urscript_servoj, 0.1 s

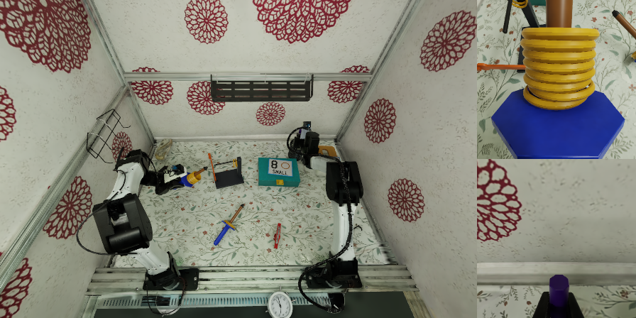R joints 1 135 92 26 2 1, 659 -289 138, 97 -1 -26, -1 -100 0, 12. L joints 19 96 75 -66 45 98, 330 295 175, 28 -65 -71, -96 -22 -17, 19. Camera -127 54 885, 64 -1 -77, -1 -100 0
servoj([0.0159, 2.3598, 1.6058, 0.4495, 0.0405, 0.0227]) # right
rq_move(222) # right
servoj([0.3373, 1.6706, 1.3083, -1.1478, 0.7894, 1.7110]) # left
rq_move(203) # left

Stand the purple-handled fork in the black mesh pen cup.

servoj([0.0201, 2.3685, 1.5839, 0.4616, 0.0443, 0.0208]) # right
rq_move(255) # right
rq_move(255) # left
